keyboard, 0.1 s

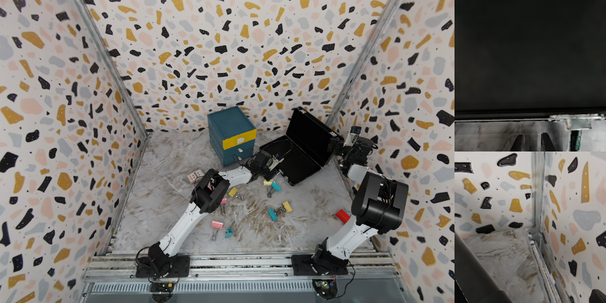R 551 674 617, 23 31 92, 97 0 -24, 89. L 248 850 572, 69 60 42, 50 3 -86, 11. Camera 877, 0 77 64, 100 1 0

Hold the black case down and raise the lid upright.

L> x1
